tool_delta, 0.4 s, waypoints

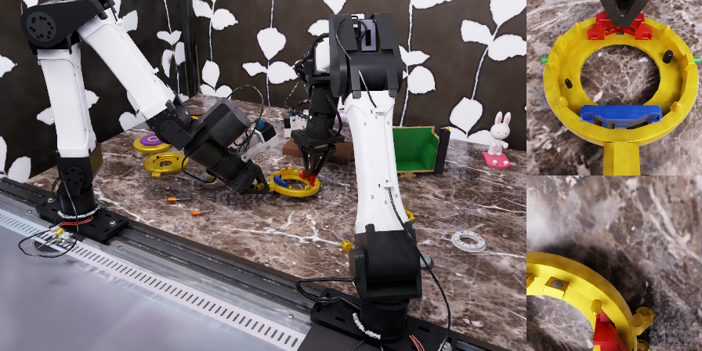R 102 484 910, -13 99 -2, 85 12 51, 13. L -10 488 847, 62 69 37, 51 0 -86, 21. Camera 527, -1 48 88, 100 1 0

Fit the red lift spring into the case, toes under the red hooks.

R500497501501500499515 L499500500500500500486
